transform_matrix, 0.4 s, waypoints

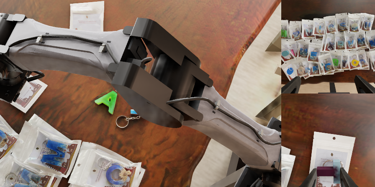R 537 -101 28, 31 6 -95, 15 -99 -1, 40. L 279 273 305, 46 -2 -89, 1 -100 2, 92. Camera 155 -11 758, 18 -28 -94, -85 -53 0
right matrix: 0.938 0.150 0.314 0.537 0.138 -0.989 0.058 -0.101 0.319 -0.011 -0.948 0.028; gripper: 0.040
left matrix: 0.887 0.005 0.461 0.279 0.014 -1.000 -0.016 0.273 0.461 0.021 -0.887 0.305; gripper: 0.092

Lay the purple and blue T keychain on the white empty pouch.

right matrix: 0.936 0.148 0.318 0.538 0.138 -0.989 0.055 -0.101 0.323 -0.008 -0.946 0.026; gripper: 0.033
left matrix: 0.887 0.005 0.461 0.279 0.014 -1.000 -0.017 0.273 0.461 0.021 -0.887 0.305
